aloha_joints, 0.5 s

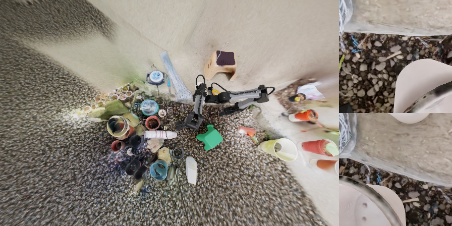R joints 72 92 66 -47 25 75, 175 26 387, 48 11 -87, -8 -98 -18, 34. L joints -37 74 53 -55 7 -23, 193 103 384, 13 -24 -96, -28 -94 20, 7. Camera -78 473 1327, 22 -6 -97, -28 -96 0
[-0.650, 1.286, 0.929, -0.959, 0.116, -0.397, 0.07, 1.251, 1.603, 1.151, -0.825, 0.435, 1.313, 0.36]

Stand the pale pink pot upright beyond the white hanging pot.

[-0.652, 1.289, 0.931, -0.959, 0.112, -0.398, 0.00, 1.229, 1.604, 1.124, -0.803, 0.433, 1.288, 0.00]
